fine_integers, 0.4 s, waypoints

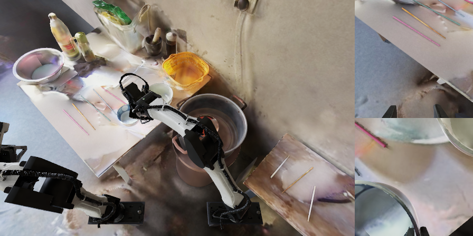R 403 165 96, 41 24 -88, 1 -97 -26, 6. L 165 522 252, 70 -5 -71, -8 -100 -1, 34. Camera -90 10 877, 52 -1 -86, 0 -100 2
40313,16453,9645,-28228,635,-6015,594,16535,52226,25226,28879,-1253,11804,3403

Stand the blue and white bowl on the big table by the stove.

40472,16508,8746,-28283,633,-5951,0,16537,52225,25219,28875,-1236,11792,3444
